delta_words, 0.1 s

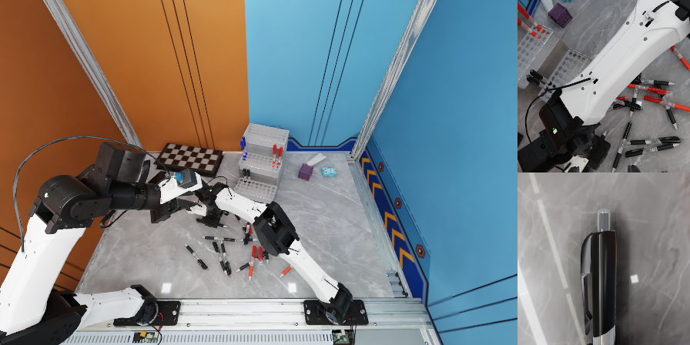R -201 863 454, -26 96 7, 25 0 97, 10. L -170 473 314, 63 68 39, 26 29 -92, 28. Camera 878, 0 76 65, 100 0 0

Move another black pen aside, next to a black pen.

R right 0 tipaway 0 close 10 L right 0 open 1
